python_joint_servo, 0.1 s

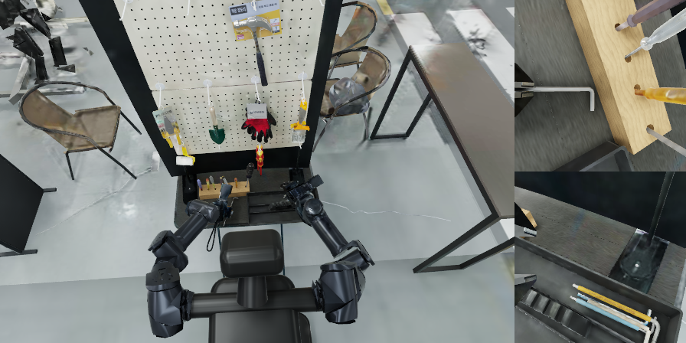R joints -22 -24 29 -85 -119 3 -59, 562 -169 157, 51 22 -83, -74 -37 -56, 37. L joints -39 18 -54 -57 55 46 15, 543 117 27, 44 -16 -88, -34 -94 0, 4. Camera -159 -25 1448, 55 -1 -84, -6 -100 -3
right.servo_j([-0.389, -0.418, 0.506, -1.475, -2.082, 0.046, -1.026])
right.gripper.move(0.037)
left.servo_j([-0.688, 0.309, -0.936, -0.996, 0.965, 0.806, 0.261])
left.gripper.move(0.004)

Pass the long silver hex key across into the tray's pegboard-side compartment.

right.servo_j([-0.376, -0.422, 0.519, -1.525, -2.081, 0.069, -1.022])
right.gripper.move(0.038)
left.servo_j([-0.677, 0.339, -0.933, -1.072, 0.974, 0.827, 0.280])
left.gripper.move(0.000)
